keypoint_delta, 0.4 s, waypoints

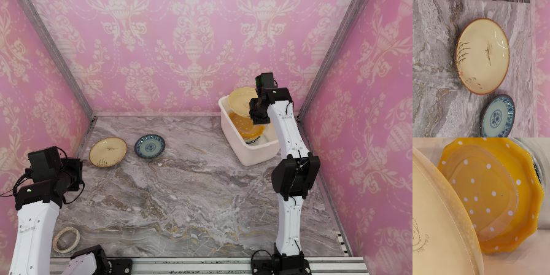R 206 658 638, -3 86 50, 7 50 -86, 4. L -439 654 386, -22 68 69, 8 -70 71, 29. Camera 883, 0 78 62, 100 0 0

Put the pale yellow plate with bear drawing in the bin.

R502550506499502495499497503 L500500500500497503500503497
